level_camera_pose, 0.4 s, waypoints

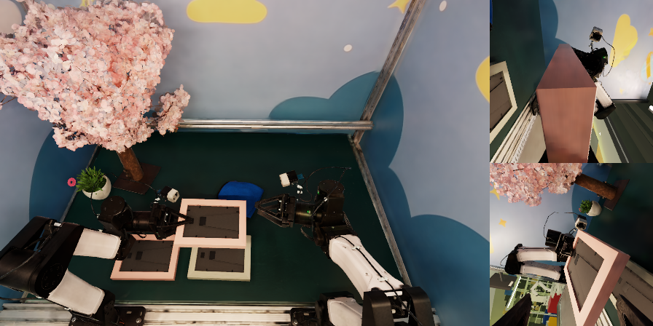R 49 644 369, -98 9 19, 15 94 30, 84. L -163 692 353, 100 0 -1, 0 -100 1, 18. Camera 868, 0 77 64, 100 0 0
R512661342402509519515594530084 L459673338600500499500400501018

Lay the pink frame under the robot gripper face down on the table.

R505659344404529507528578556056 L459673338600500499500400501000
